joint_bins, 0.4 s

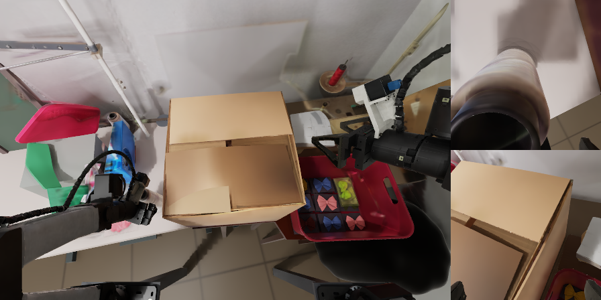R joints 7 71 72 -42 -26 -6, 336 -191 488, 62 53 -58, 52 -83 -21, 93. L joints 6 94 26 -7 8 20, 251 311 146, 27 -11 -96, -28 -96 3, 84. Camera 112 31 850, 45 0 -89, 0 -100 0

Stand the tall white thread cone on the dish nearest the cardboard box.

128 128 128 128 128 128 254 142 153 91 227 152 129 234
